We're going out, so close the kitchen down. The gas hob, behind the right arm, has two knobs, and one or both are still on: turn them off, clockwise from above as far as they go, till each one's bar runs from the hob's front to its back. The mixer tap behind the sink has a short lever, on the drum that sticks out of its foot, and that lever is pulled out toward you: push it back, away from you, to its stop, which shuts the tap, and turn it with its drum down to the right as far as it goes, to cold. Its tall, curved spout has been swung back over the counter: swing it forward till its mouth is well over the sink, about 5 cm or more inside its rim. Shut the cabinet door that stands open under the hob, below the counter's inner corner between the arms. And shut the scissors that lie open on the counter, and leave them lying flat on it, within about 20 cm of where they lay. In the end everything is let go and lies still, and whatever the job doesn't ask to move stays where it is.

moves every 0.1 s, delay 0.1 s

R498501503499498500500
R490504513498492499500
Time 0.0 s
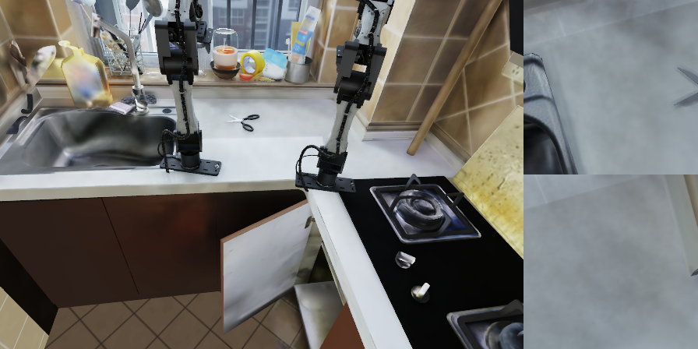C540 R582595504503592540599502488094 L442594517504588547600500491094

R478509526495484497500
R462513541493473495500
R447517551493465493500
R432524554492459492500
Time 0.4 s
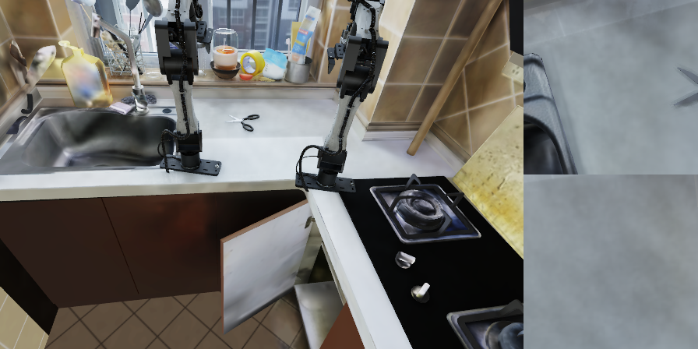C540 R574600513498595532600500506094 L442594517504588547600500491094

R415532551492454490500
R401540544492450489500
R391547532493448489500
R388552518493448489500
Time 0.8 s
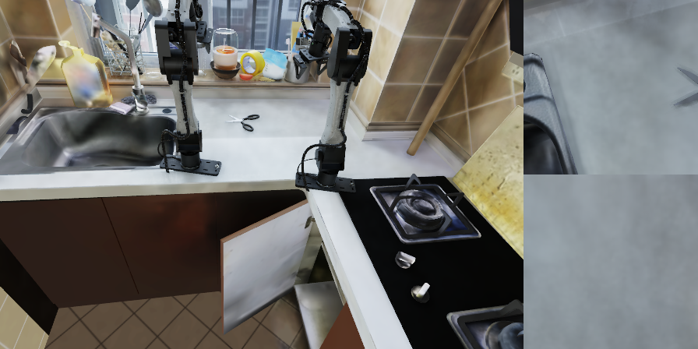C540 R544614528492598517584497553094 L442594517504588547600500491094

R392554503494451489500
R401553491495455490500
R416548483497461491500
R437537482498469493500
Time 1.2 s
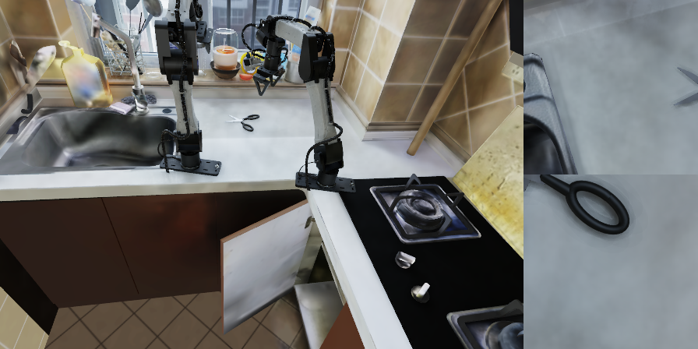C540 R508633529496600504546498589094 L442594517504588547600500491094

R461523488499479495500
R482510497500488497500
R496502502501495498500
R502500502500497498500
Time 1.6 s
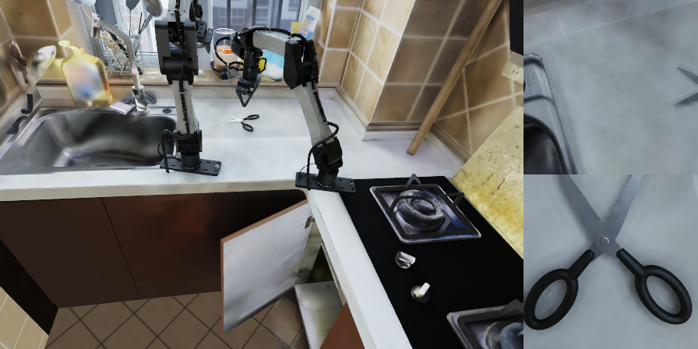C540 R493641524499600502525498597094 L442594517504588547600500491094

R503501501
R502501500
R502501500
R503502499
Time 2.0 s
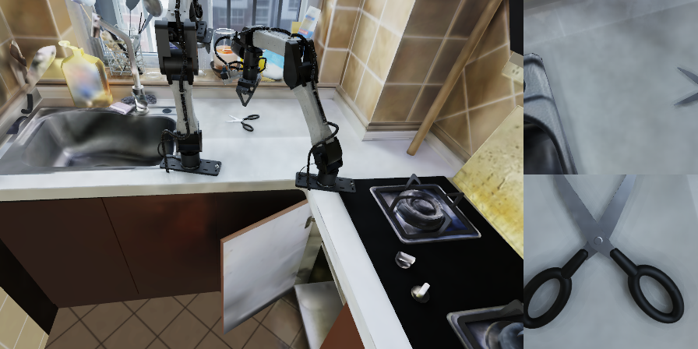C540 R493641525499600504523497597094 L442594517504588547600500491094

R503503498
R504503497
R504502497
R503500498
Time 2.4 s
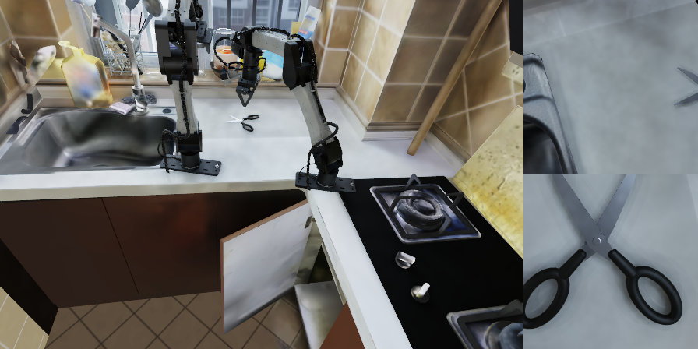C540 R493641525500600503522497597094 L442594517504588547600500491094

R502499499
hold
hold
hold
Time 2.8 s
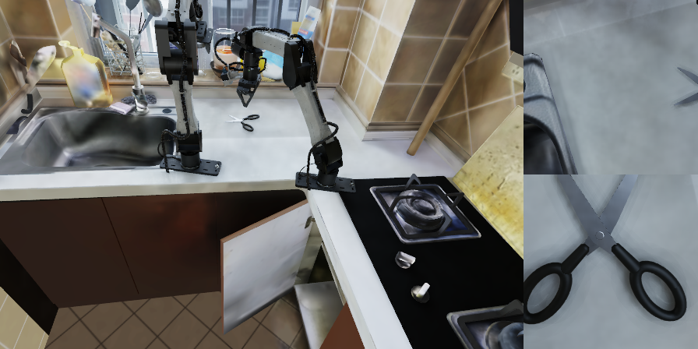C540 R494642525501600502522498597094 L442594517504588547600500491094

hold
R493512500499500499489 L491496503503495502495
R486526500498500498489 L481492507506490504495
R484531500497501498494 L479491508507488505500
R482538500497501497492 L471487509510484507495
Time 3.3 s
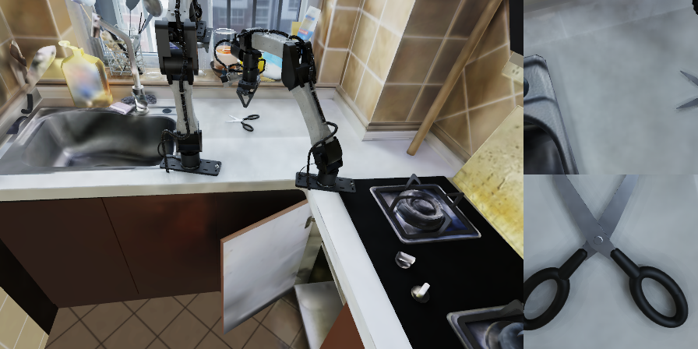C540 R494645525503600500522500597084 L441594517502587549600501494090

R477538501498501499492 L467483509512481508495
R479526502 L472483506511484507500
R483526502 L470478505513483507495
R487526502502502502500 L467475505515481508495
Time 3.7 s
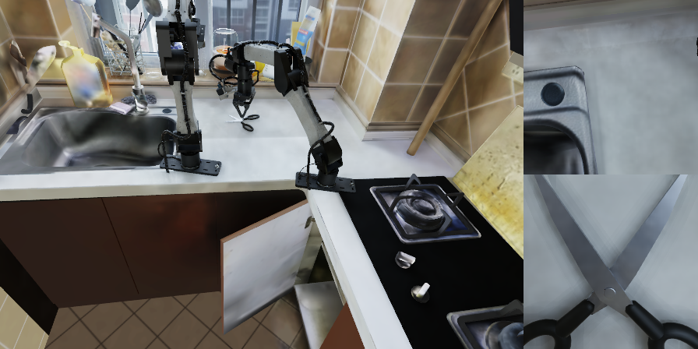C540 R490657525507600495521503598077 L433592520490584554599506509084

R490526501502502502500 L462472504517478509493
R491525500502502502500 L460469502518476509495
R491522500 L460467500519476509493
R491518500502502502500 L459465499519475509495
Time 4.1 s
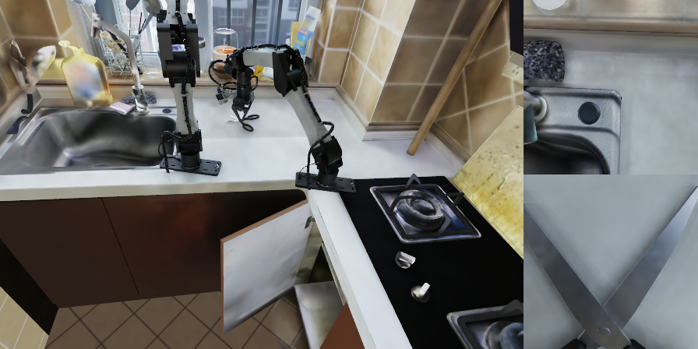C540 R490663525507600495521503598077 L425587521475576560596510528075

R491513500502502502500 L460464497520475509493
R492512499 L460462495520475509495
R493511498 L471469495516481507500
R494511497 L474469493516483507495
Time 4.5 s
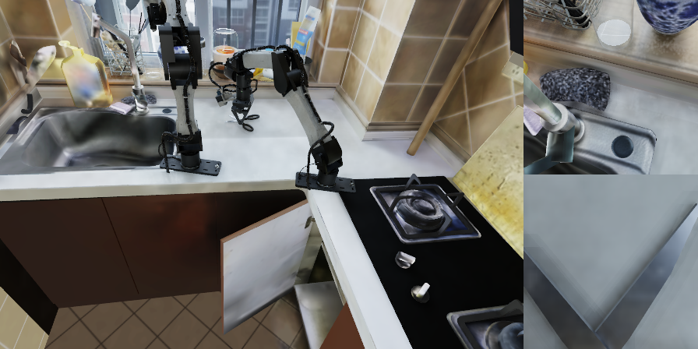C540 R489665526505600497522502598077 L415580520457565562587510549068

R494511497 L476470492515484506495
R495511496 L475470490515484506500
R494510496 L481474492513487506500
R495510496 L484476492512489505495
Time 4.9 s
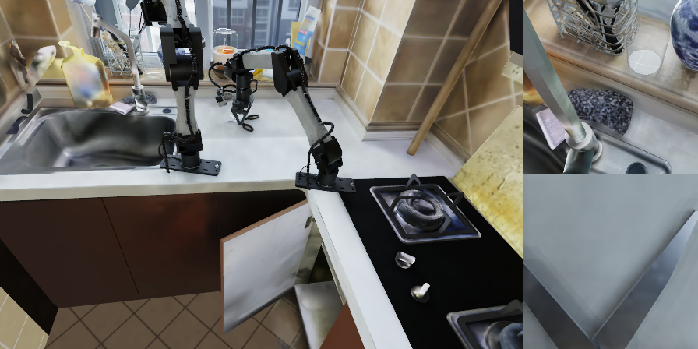C540 R489665526505600497522502598077 L409576519447558562580508560063

R495509496 L486477492511490505495
R495509496 L486477492511490505500
R495507497 L487478491511490505500
R496506497 L487479491510490505500
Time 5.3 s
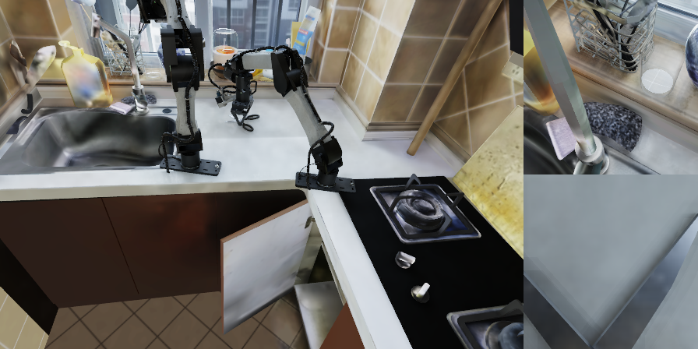C540 R489666526506600498523501597077 L407574518442554561575506566058

R496506496 L487479491510491504500
R497506496 L487478491510491504500
R497506496 L490480492509492504500
R497506496 L493481493508494504500
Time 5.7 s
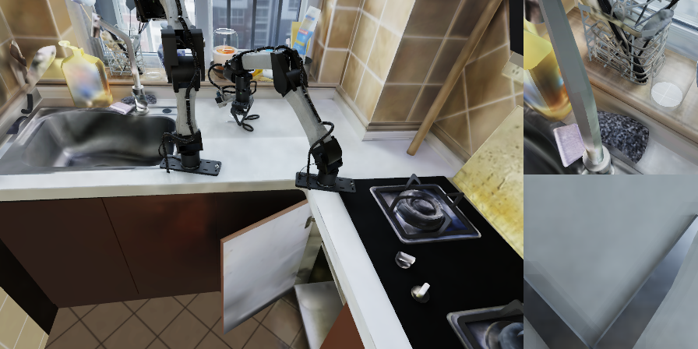C540 R489666526506600498523500597077 L404572517438551560571504570058

R497506496 L494483494507495504500
R497506496 L495483494507496504500
R497506496 L496484494507496504500
R497506496 L496485494506496503500
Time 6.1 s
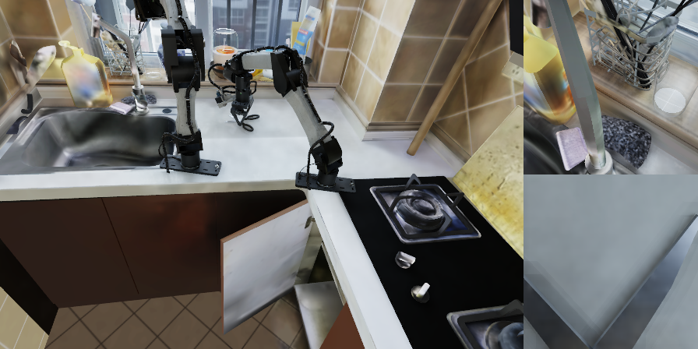C540 R489666526506600498523500597077 L404571517437549560570504571058

R497506496 L497487495505497503500
R497506496 L497492497503498502500
R497506496 L498495499
R497506496 L499498499
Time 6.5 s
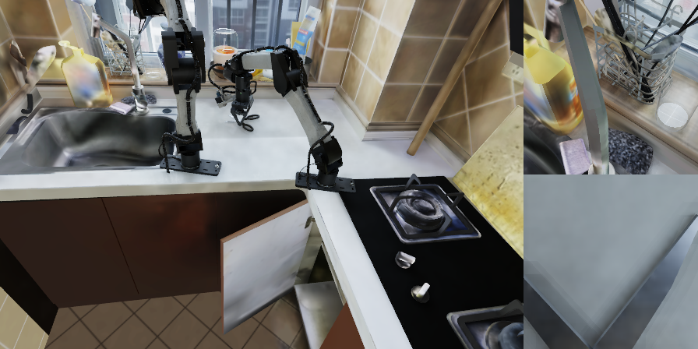C540 R489666526506600498523500597077 L403568516434545560568502573058

R497506496
R497506496
R497506496
R497506496
R497504495498500500476 L493503504500500497500
R497501495498500501476 L484505508501499495500
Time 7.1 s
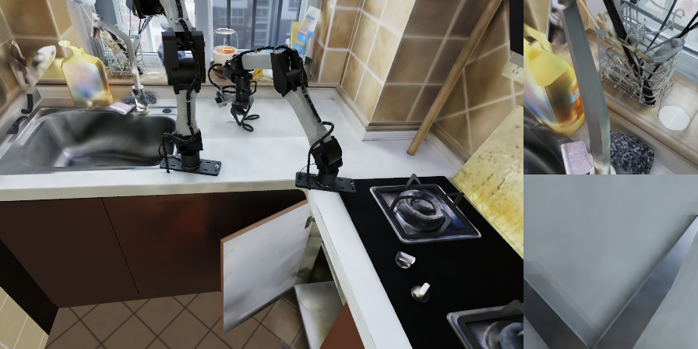C540 R489666526506600498523500597071 L402568516433544560567502574058

R497501496498500500465 L479507513501499493500
R499501498499500500477 L478509521502501491500
R499501498499500500467 L480508525503502491500
R500501498499500500478 L480507524504503490500
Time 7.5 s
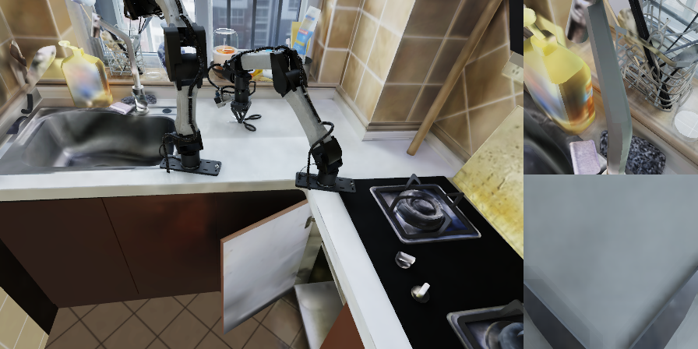C540 R488666525505600498523500597027 L395570516432548555562499578058

R501501498498500500487 L481505524504503491500
R501501498 L481505524504503491500
R501501498 L481507525504503490500
R501501498 L480509524503503490500
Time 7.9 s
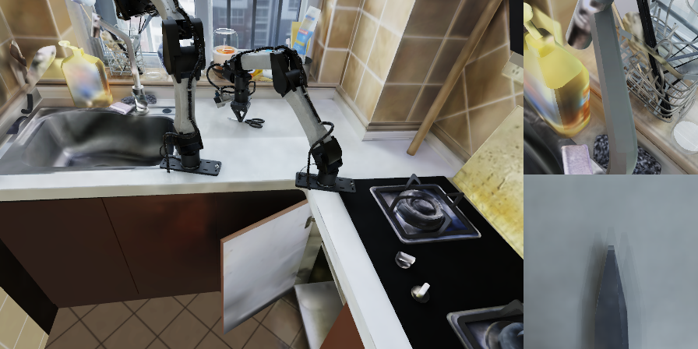C540 R487666525505600498523500597013 L387572520434552554560492580058

R501501498499500500505 L480510523503502490500
R501501498 L481512522502502489500
R501501498499500500514 L481513522502502489500
R501501498499500500509 L481514521501502488500
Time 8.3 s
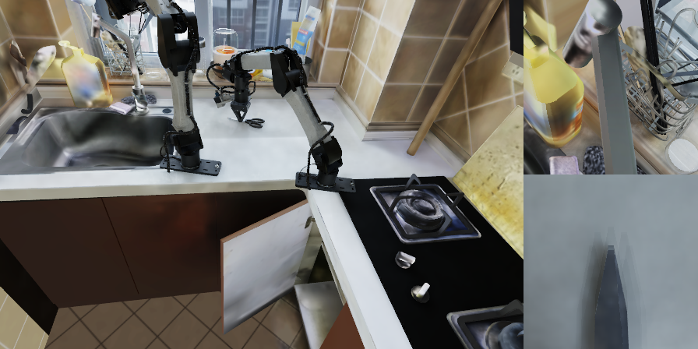C540 R487666525505600498523500597015 L379573526436554555557486581058

R501501498499500500519 L482518519500502487500
R502501500499500499512 L483520519500502487500
R503486501500501500508 L487521517499503487500
R503471503 L491521515499503488500
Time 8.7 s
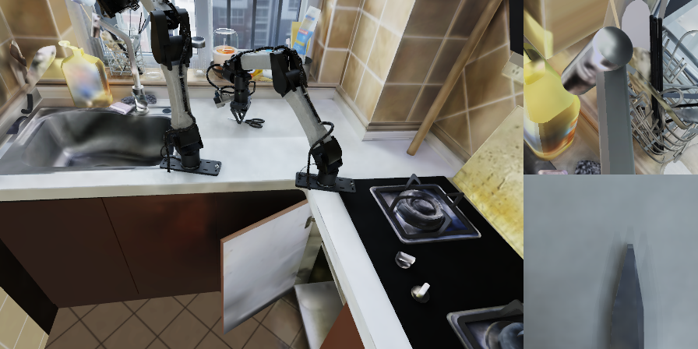C540 R487666524504600496523503597035 L372574530437556554554480582058

R503457503502502500500 L493520514499503489500
R502459504503502501500 L498518511498504491500
R509456503505506503500 L497519511498503491500
R516454501506509504500 L496520512498503491500
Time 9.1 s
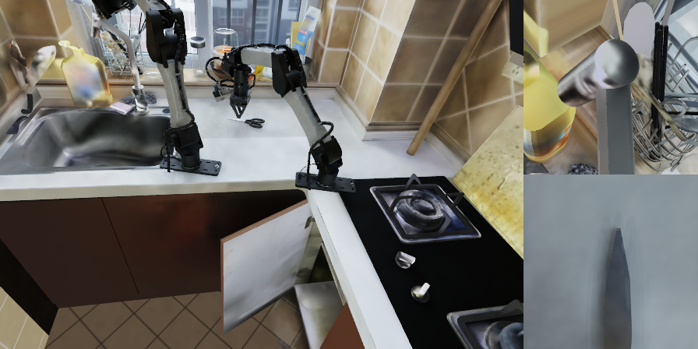C540 R486660525504600497523502597035 L367576533440558555552476582058

R519442504508512506500 L494520513498503491500
R520428507512515510505 L493522513498503491500
R521423507515516512505 L494523513498503491500
R522429504514516512500 L495523512498503491500
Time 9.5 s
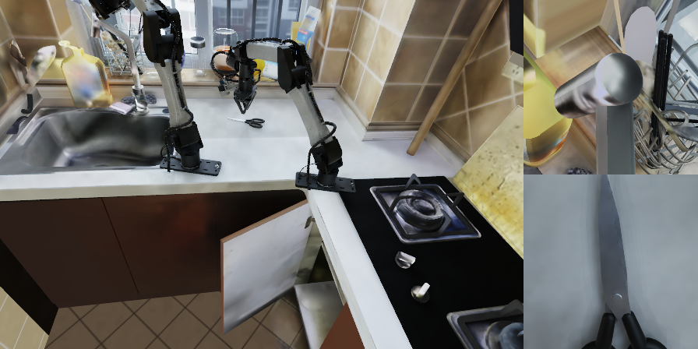C540 R492651524503600498533501594038 L364577535441560554550474583058

R520434505516516513500 L496523513498503492500
R520438505516517514500 L496523513498503492500
R519443505516516513500 L497523512498503492500
R520441504517517514500 L497522513498504493500
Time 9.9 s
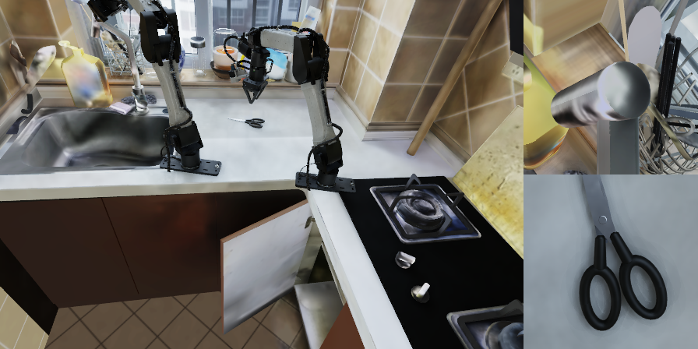C540 R499640521498600504545498589040 L362580536442561554549473583058

R522441502518517515500 L497523512498504493500
R521446501517516514500 L498522512498504494500
R523445500518517516506 L498522513498504495500
R524447499518518517506 L497522514498504495500
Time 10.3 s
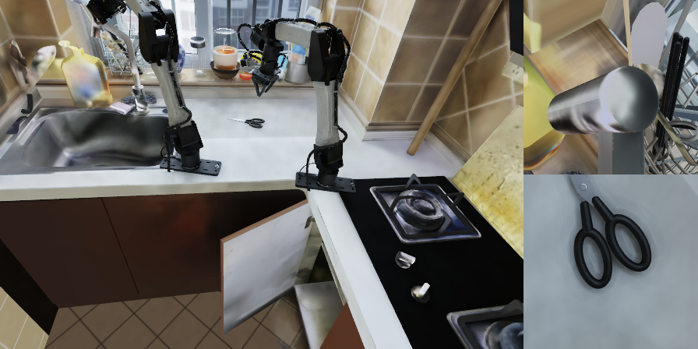C540 R507628518491599514560495580041 L360583538443562554549473583058

R521452499517516515500 L496522514499503495500
R521451497518516516500 L494524516499503496500
R522453495519517517500 L494523517499504496500
R521459495517515515500 L495522516499504496500
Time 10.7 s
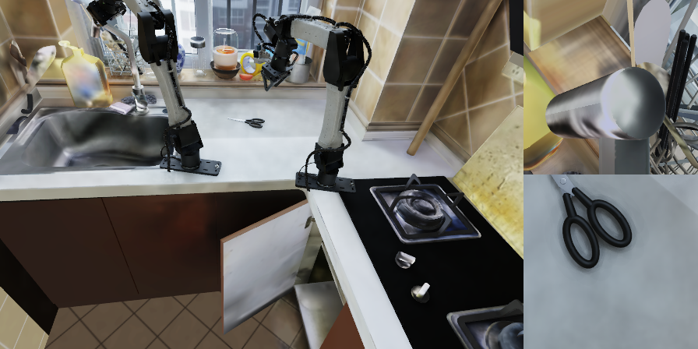C540 R515621514485596524571494570045 L359584539444563553548473583058

R521459496518516516505 L494526517499504496500
R518461497518515516505 L494525516499503496500
R519465496517514515500 L495523516499503496500
R513466501516511513500 L496524514499504496500
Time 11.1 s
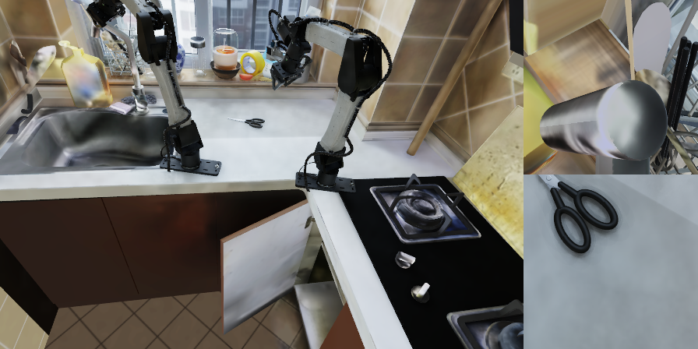C540 R522616508481593533581496559049 L357586541443563554549473583058

R510467503516510513500 L498524513499504495500
R508471503515509512500 L499521512499504496500
R509472501515509511500 L500519511499503496500
R508471502515508511500 L500519511499504495500
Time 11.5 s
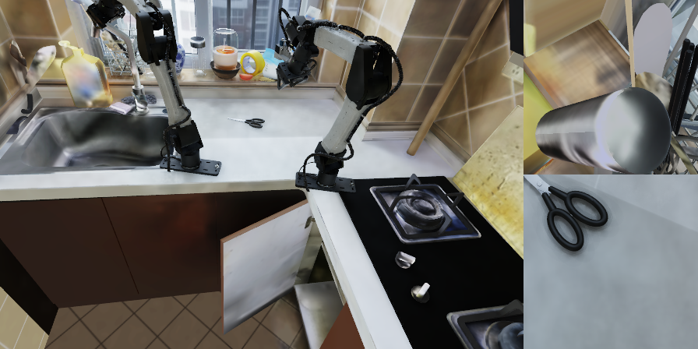C540 R526614506479590538585498552049 L357587542443563554549473583058

R507470504515507510500 L500519510498504495500
R507471505515507510500 L500518509498503496500
R507472505514506510500 L501512506499502497500
R507472504514506510500 L502502502
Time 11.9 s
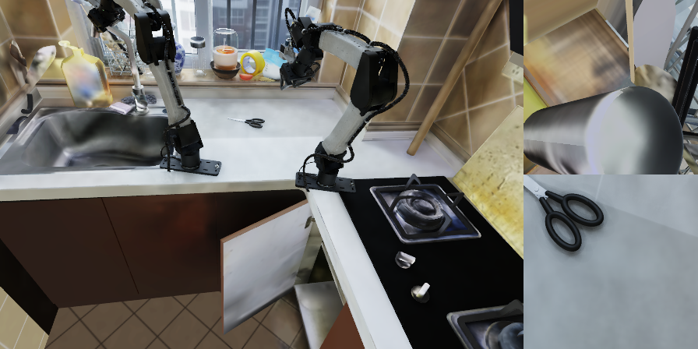C540 R528613504477588542588501547049 L356592544447565554549472582058

R504472505514505509500 L503499500
R501473506514504507500 L502499500
R500473508513503506500
R500474509513503506500
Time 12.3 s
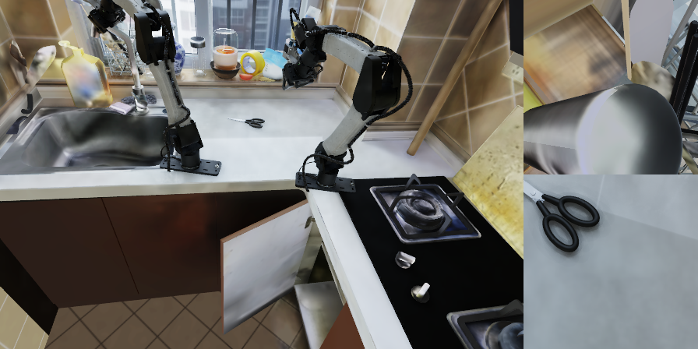C540 R530613503476586545590502544049 L356592544448565555550471582058

R501474509513502506500
R500474509513502506500
R500477507511502505500
R500484507508502503500
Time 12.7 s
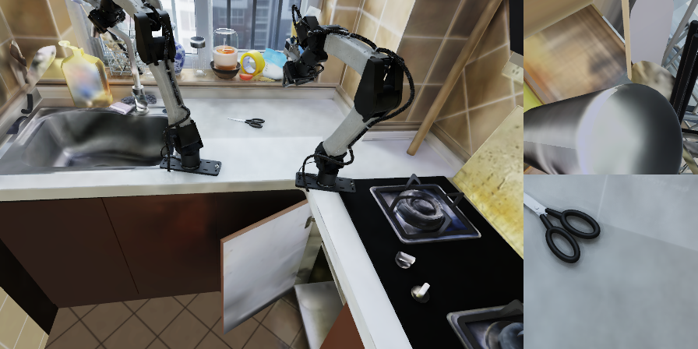C540 R530609503474583550590503544049 L356592544448565555550471582058

R500492505504501501500 L500498499
R500496504 L500498499
R501498502 L500498499
R501498501 L501498499
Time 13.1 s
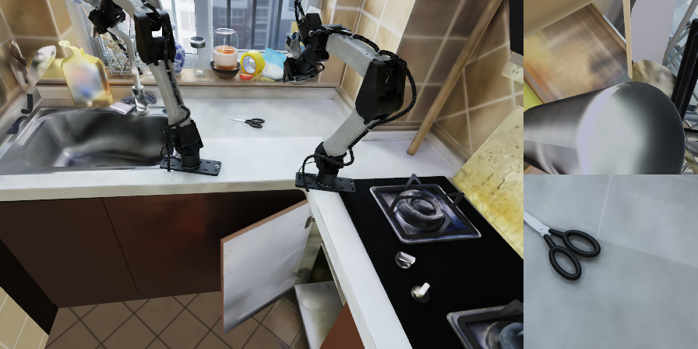C540 R529607505472580553590503543049 L356593544448566555550471582058

R501499501 L501498499
L501498499
L501497499
L500497499
R515502502498505499500 L501497499500500500479
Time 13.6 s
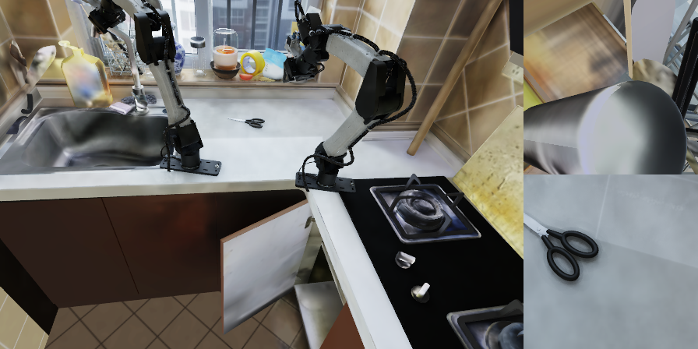C540 R530607505473580554590502543049 L356593544448566554550472582058

R530506504496511498500 L501497499500500500479
R537508504494513497500 L501497500500500500489
R540512498492514497500 L501497499500500500479
R541514492490514497500 L501497499500500500479
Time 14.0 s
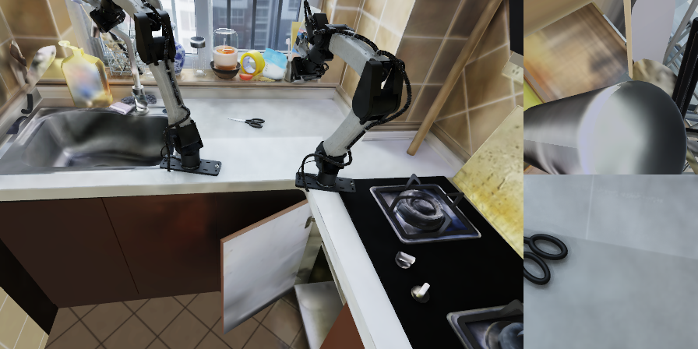C540 R539607508480580556595502531049 L356593544448566554550472582033

R538514490490513497500 L500497499500500500489
R539515486489514497500 L498498493502495497493
R540515483488514498500 L496498487504490493493
R536514482488513498500 L496498484505488491493
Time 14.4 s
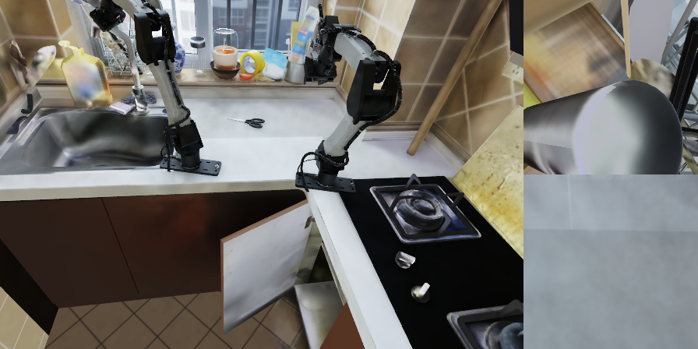C540 R552610508491584553599502515049 L357593545448566555550471582024

R536515478488514499500 L495498478507484488490
R535514476488514500500 L494498472508480485490
R531513477488513500500 L494499471507480485490
R531514473488514501500 L495499467508478484490
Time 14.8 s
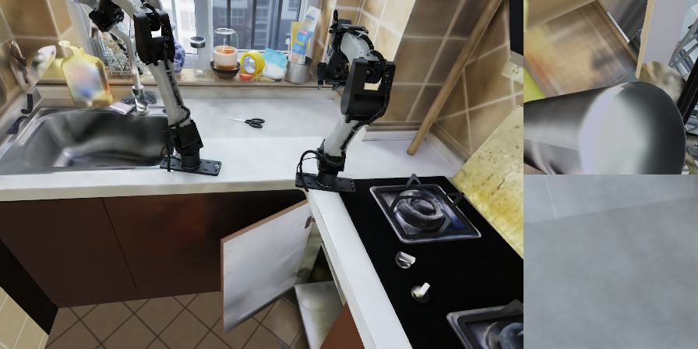C540 R565613505500588547600502496049 L356593543448567553542465584024

R530514469487514501500 L496499463508477483490
R526513471488513501500 L497499466507478484490
R525512467488514502500 L500499462508476483490
R526512464488516503500 L502500459509475482490
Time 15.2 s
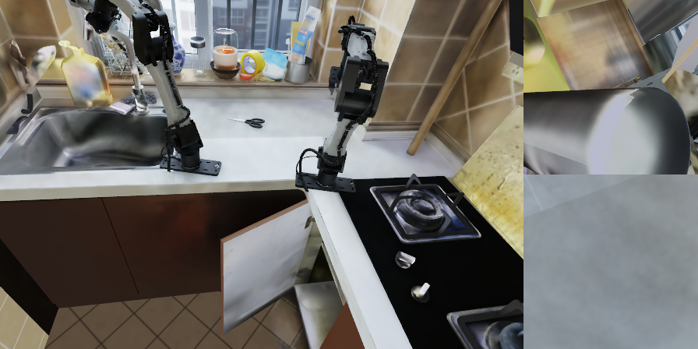C540 R576615500507591540598501479049 L355593538448570550526457587024

R520511468490513503500 L504499463508477484490
R521510468491515504500 L507500461508475483504
R523510467491516504500 L510500459509474482500
R518510471492513504500 L511500463508477484490
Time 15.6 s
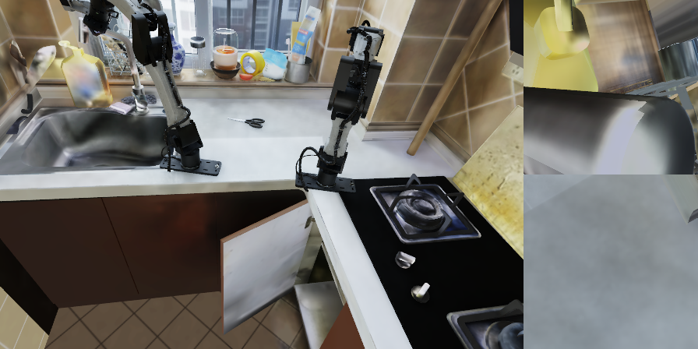C540 R586616494513593534593501462049 L355593532449572546509451587024

R519509471493514504500 L514500463508475485504
R521508472494516504500 L517500462507472486500
R516507475494513504500 L517499466506475488500
R517507474495514504500 L519499467506474489500
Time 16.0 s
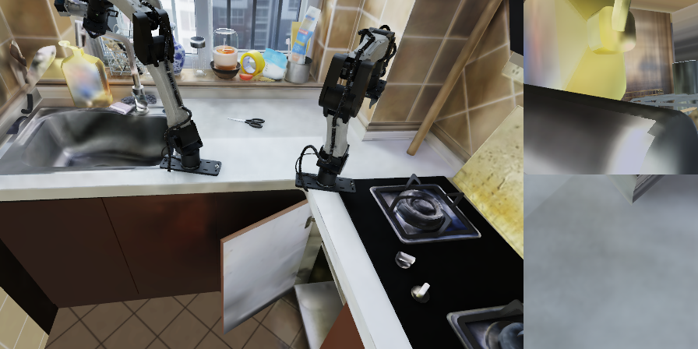C540 R597616487518594529583501444049 L357593525447575541490447584023

R518507472496516504500 L521499467506472490500
R515506474496514504500 L520499471506476491500
R515506472496515504500 L522499471505474493500
R516506470497516504500 L523499471504471495500
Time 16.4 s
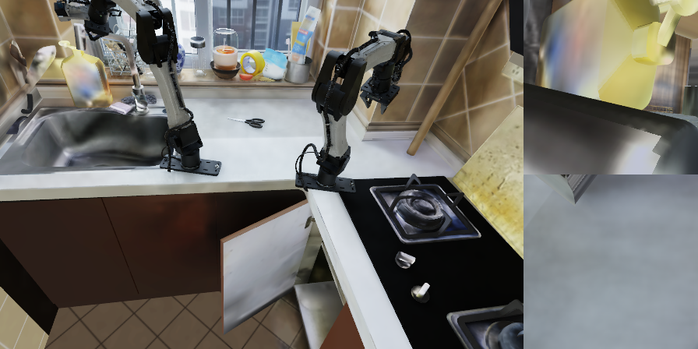C540 R605617481523594525572501431049 L359593520444576534474445580023

R512506474497514504500 L521499475503475495500
R512506471497515505500 L523499476502474495500
R512505470498515505500 L525499477502473495500
R509505473498514505500 L523498480503477496500
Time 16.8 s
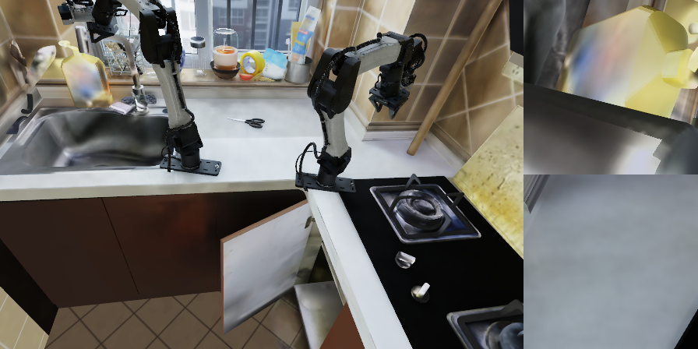C540 R613617472527594520558501418049 L362593515439577521456446572023

R508505471498514505500 L525498481503476496500
R508505470498515504500 L527498481503475496500
R506505473498513504500 L525498484503478496500
R505505470499514504500 L521498489503484496500
